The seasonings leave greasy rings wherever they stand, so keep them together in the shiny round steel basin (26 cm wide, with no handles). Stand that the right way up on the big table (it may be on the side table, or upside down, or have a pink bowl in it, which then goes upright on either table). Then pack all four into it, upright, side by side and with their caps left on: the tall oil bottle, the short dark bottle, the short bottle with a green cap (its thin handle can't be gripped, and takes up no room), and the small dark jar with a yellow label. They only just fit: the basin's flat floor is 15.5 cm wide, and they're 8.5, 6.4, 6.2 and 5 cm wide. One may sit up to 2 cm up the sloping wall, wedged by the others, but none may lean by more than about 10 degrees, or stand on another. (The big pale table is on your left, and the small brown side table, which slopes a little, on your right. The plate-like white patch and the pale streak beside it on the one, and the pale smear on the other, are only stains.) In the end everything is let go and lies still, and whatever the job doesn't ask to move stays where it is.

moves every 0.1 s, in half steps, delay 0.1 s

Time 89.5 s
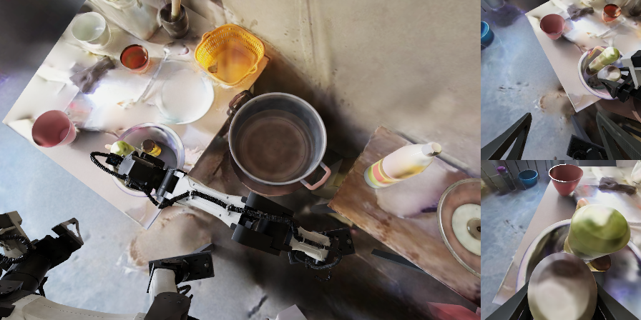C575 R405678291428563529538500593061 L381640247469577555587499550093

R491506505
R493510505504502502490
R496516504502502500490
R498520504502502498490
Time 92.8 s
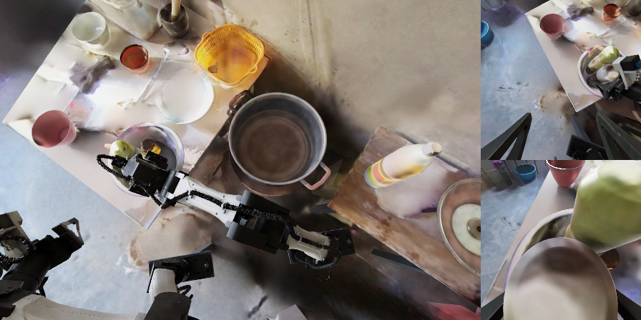C575 R407685291431566529538499592085 L381640247469577555587499550093

R614342483505512511500
R643354493507520513500
R660384503507526511500
R675416516505534509500
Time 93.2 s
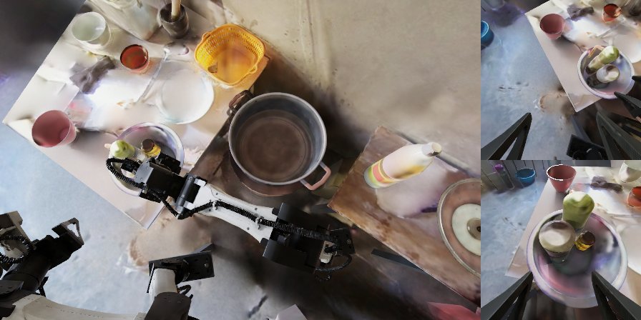C575 R424670286431564533541498591085 L381640247469577555587498550093

R678428527507538509500
R676426529507538513495
R676420525509538515495
R677422523509538515495
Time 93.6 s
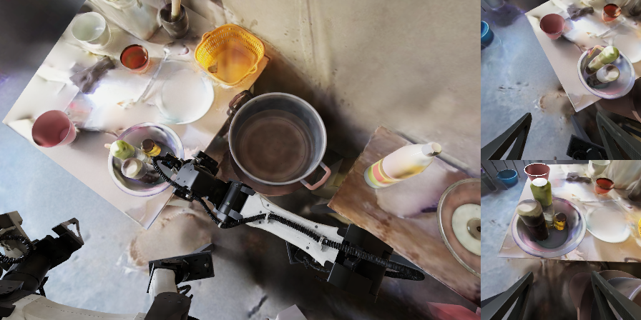C575 R451664289437563546556496583083 L381640247469577555587498550093

R681430517507536511500
R684444513505536507500
R688456508502536502500
R689466500500540500500
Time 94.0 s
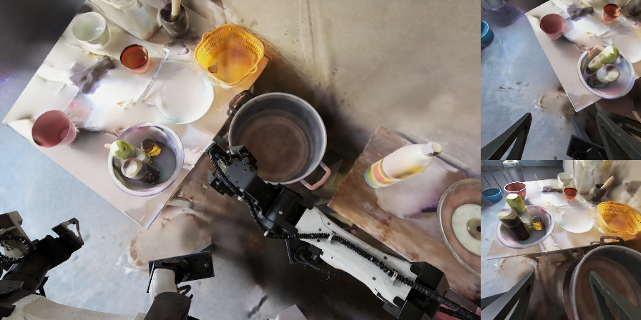C575 R478654293443555561571496570080 L381640247469577555587498550093

R688472489500544498500
R687478475500552496500
R688482467498562496500
R692484462496574496500
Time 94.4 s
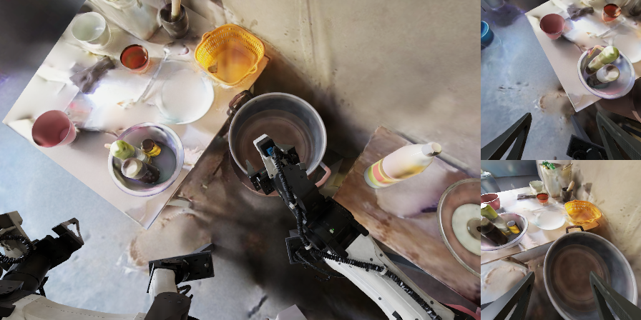C575 R506646294458550576586496550080 L381640247469577555587498550093

R699488460495582493500
R703486457497586494500
R705474455498588496500
R703460451504588498500
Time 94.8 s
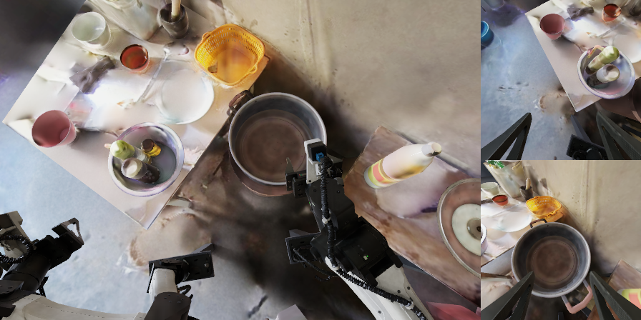C575 R534645292492551586599493513080 L381640247469577555587498550093

R698452446506586499500
R657458448506568499500
R615466453504548498500
R578466459504530500500
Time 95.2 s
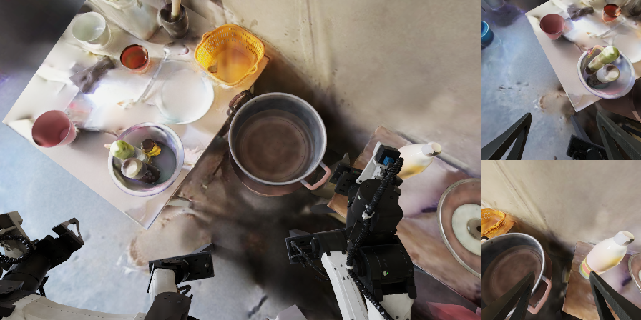C575 R566640287536549579592493462080 L381640247469577555587498550093

R568464464506526501500
R587460470508534499500
R604462480510538497500
R597464497513532495500
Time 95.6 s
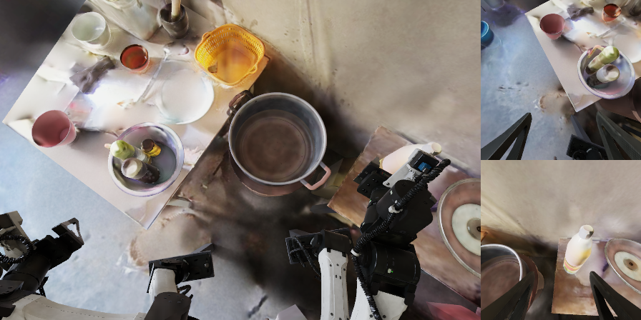C575 R582640282554551567580492441080 L381640247469577555587498550093

R577462515515518493500
R540462526517502492500
R520464524517496492500
R505462513515494491500
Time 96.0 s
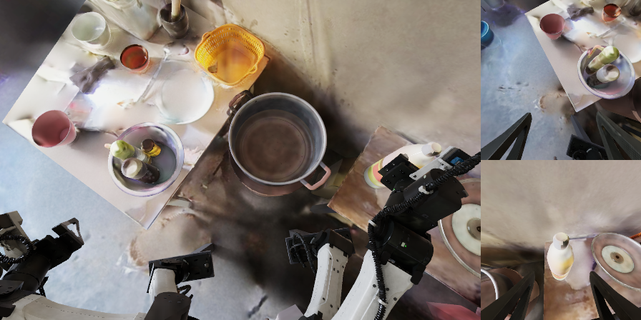C575 R596641284564551558570492429080 L381640247469577555587498550093

R497468506513494493500
R494472497511494495500
R492476495509494495500
R492478495508494497500
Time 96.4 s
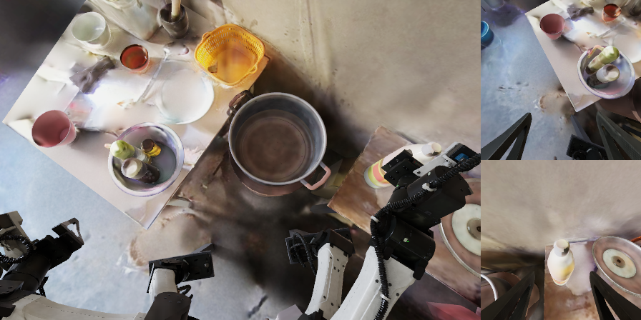C575 R597640285564549559570493429080 L381640247469577555587498550093

R490478495508496497500
R490478495506496497500
R490478495506496497500
R490478495506496497500
R490478495508496497500
R488476495508496497500
R488476495508496497500
R490478495508496497500
R490478495506496497500
R490478495506496497500
R488478495508494497500
R491476493508496497500
R488478495508496497500
R490478495506496497500
R490478495506496497500
R490478495506496497500
R488476495508496497500
R488476495508496497500
R490478495508496497500
R490478495508496497500
R494480499508496497500
R498484504506496497500
R509492515506496497500
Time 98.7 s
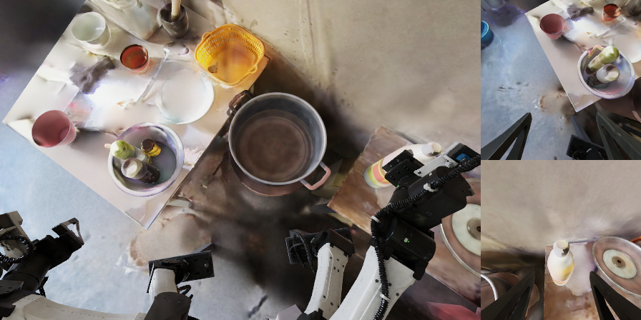C575 R597639285564549560571494430080 L381640247470577555587498550093

R520500526506496497500
R529508535506496497500
R531506535509494495500
R525496532511494493500
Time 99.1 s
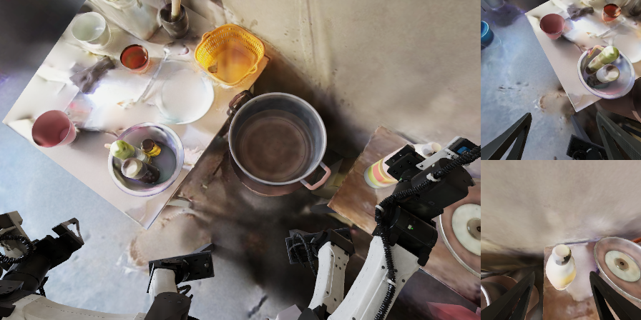C575 R602644290564551558570493429080 L381640247470577555587498550093

R516482524513494493500
R512474521513494491500
R510478517511494493500
R509482515509494495500
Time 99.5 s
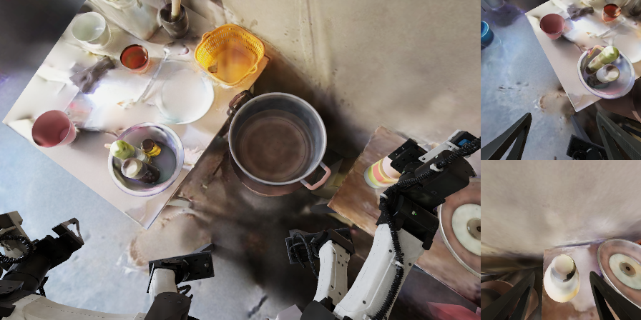C575 R606646294564550559571493429080 L381640247470577555587498550093

R507486513509496495500
R507486511509496495500
R503484506509496495500
R503482506506496497500
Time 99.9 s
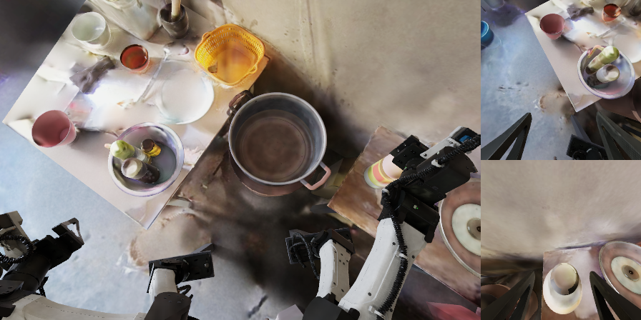C575 R608648296564549559571494429080 L381640247470577555587498550093

R503484506506496497500
R503484506506496497500
R500478504509494495500
R498476500509494495500
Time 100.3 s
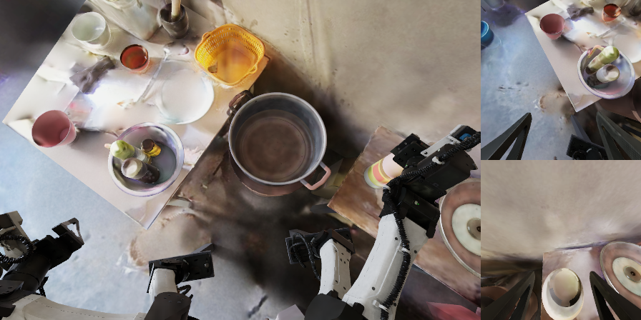C575 R609649298564549559570494429080 L381640247470577555587498550093

R496476500506494497500
R494478497506496497500
R492480497506496497500
R492478497506496497500
